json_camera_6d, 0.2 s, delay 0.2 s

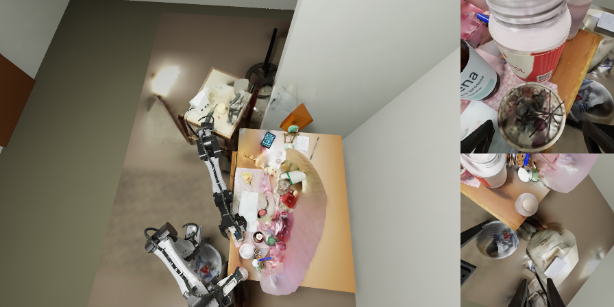R -20 559 888, 33 40 85, 58 63 -52, 21. L 33 409 1114, 33 85 40, -90 42 -14, 93. Camera 1236, 0 -33 -94
{"right": {"position": [-0.020, 0.559, 0.888], "rotation": [0.747, -0.665, 0.022, 0.575, 0.628, -0.524], "gripper": 0.021}, "left": {"position": [0.033, 0.409, 1.114], "rotation": [0.290, 0.315, -0.904, -0.897, 0.418, -0.142], "gripper": 0.093}}

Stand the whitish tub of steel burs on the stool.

{"right": {"position": [-0.020, 0.558, 0.888], "rotation": [0.746, -0.665, 0.022, 0.576, 0.628, -0.523], "gripper": 0.020}, "left": {"position": [0.046, 0.426, 1.128], "rotation": [0.295, 0.304, -0.906, -0.893, 0.425, -0.148], "gripper": 0.084}}
